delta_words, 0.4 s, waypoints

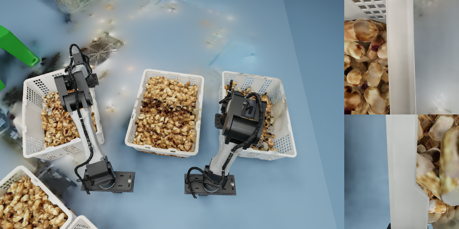R 282 911 446, 11 98 15, 99 -9 -11, 12. L -439 924 701, -20 91 35, 95 9 31, 12. Camera 1075, 2 87 49, 100 -2 0

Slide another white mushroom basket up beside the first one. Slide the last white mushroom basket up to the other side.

R left 70 up 20 near 25 tipaway 2 cw 2 tipleft 5 close 12 L right 80 up 50 away 50 tipaway 4 cw 8 close 12
